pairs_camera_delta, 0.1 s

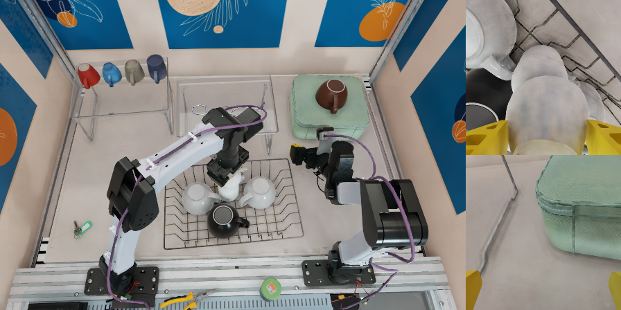R 246 -32 1032, -28 -55 79, 96 -11 26, 93. L -11 50 915, 2 47 88, 64 -69 35, 55. Camera 964, 0 -49 -87

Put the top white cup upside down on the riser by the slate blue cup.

R: position x=+0 y=+0 z=+0 rotation rx=+0.1 ry=+0.0 rz=+0.0 | L: position x=-18 y=-11 z=-18 rotation rx=-1.9 ry=-1.3 rz=+2.6 grip=-41
